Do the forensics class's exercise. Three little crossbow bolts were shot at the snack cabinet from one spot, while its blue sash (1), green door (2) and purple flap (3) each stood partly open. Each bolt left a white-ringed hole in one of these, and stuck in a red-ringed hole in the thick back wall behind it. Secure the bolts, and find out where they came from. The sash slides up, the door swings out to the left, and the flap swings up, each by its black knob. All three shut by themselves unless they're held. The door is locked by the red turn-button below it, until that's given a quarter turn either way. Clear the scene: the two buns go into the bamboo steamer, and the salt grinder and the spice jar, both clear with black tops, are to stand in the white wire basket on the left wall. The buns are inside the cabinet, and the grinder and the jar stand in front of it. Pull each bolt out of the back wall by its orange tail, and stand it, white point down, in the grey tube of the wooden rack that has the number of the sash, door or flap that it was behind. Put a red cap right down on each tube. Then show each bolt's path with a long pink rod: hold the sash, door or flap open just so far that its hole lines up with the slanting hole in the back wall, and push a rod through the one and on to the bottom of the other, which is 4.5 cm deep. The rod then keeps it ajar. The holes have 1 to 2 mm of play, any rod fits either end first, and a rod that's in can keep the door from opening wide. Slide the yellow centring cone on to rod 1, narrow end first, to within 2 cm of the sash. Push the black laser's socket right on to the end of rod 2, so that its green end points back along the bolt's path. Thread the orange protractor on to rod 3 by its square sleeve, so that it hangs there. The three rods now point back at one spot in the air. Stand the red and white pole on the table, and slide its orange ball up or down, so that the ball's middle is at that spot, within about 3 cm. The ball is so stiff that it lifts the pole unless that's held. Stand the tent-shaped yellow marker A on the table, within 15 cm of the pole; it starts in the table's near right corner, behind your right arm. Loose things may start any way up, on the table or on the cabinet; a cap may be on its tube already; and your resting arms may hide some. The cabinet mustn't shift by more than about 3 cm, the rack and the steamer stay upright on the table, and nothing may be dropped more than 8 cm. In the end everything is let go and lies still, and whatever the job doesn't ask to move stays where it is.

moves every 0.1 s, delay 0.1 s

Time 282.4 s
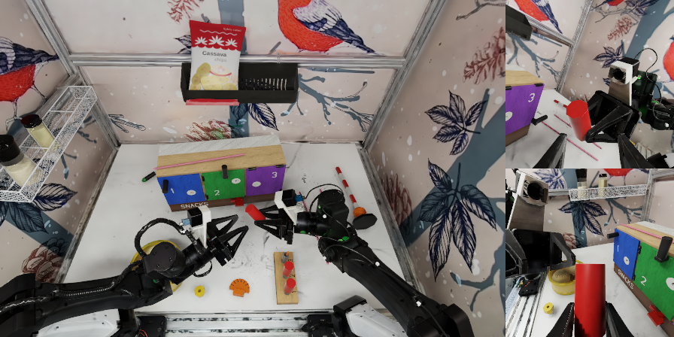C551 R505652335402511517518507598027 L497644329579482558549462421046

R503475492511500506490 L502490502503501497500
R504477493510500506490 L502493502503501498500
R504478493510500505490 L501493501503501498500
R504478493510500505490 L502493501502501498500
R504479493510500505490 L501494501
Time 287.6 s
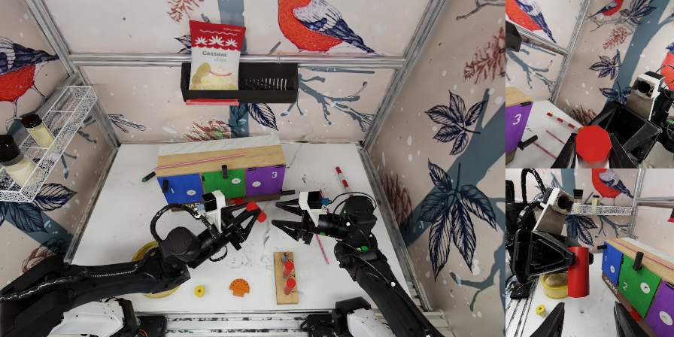C551 R517645334403504524524497597046 L505638335579476556546463419027

R526528500491509496500
R528529503491512495496
R528532504490513495500
R524530504491512496500
R525532504490513495500
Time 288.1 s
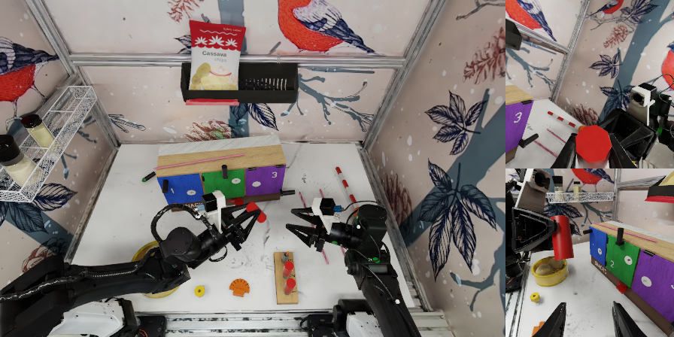C551 R529653335409511539540504592042 L505639335579477556546463419027

R528533505490515495500
R526528506492514495500
R527531505491515495495 L508502497503505504490
R529533505491516494495 L516505494507509508490
R527529504492515495500 L518505493507511508490
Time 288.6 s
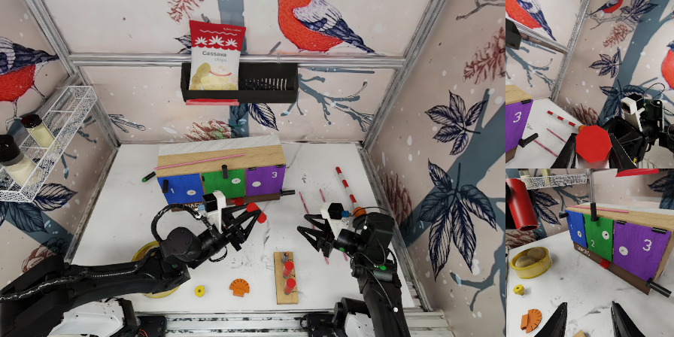C551 R539664338418520554557510582039 L506640335580478555546464419027

R528530504492515494500 L523505492510513510490
R530531503491515494500 L525501491512515510490
R528528503492514495500 L523497491512514509490
R529531502491514495494 L523502491513515510490
R530533501489515495494 L524506490513516511490
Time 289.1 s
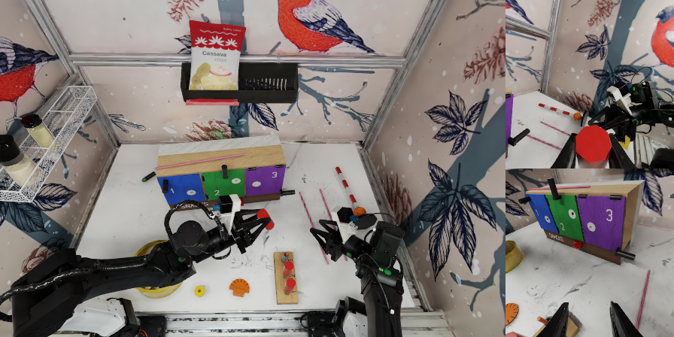C551 R551673340433530568574513566036 L513645333590486541537475411027

R528530501490514495500 L522507492512515510490
R529531501489514495500 L523512492511516511490
R531532500489514495500 L523514491511517511490
R529530500490513495500 L521513493510515510490
R531531499489514495500 L522518493509516510490
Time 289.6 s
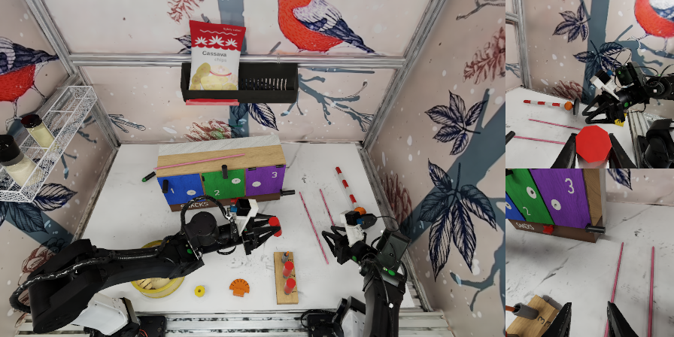C551 R563684341450542575586515549032 L520652331597496524523487404027

R532531500489514494500 L522522493509517511490
R531528500490513495500 L521520495508516510490
R533528501490514494500 L521525495508516510490
R535526502491514493500 L520527494507516509490
R535524503492513493500 L520529495507516509490
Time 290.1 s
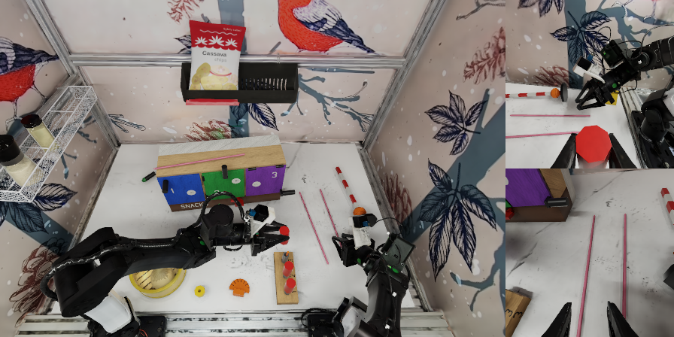C551 R574695341466556576594517530032 L528663329599510507507494400027

R527524507494510494500 L514524496506512506490
R517521510497507495500 L508515498505509503490
R511517512499504496500 L505507499505506500490
R508512512501504497500 L504503500505505499490
R508507513502503497500 L505501501504504498490
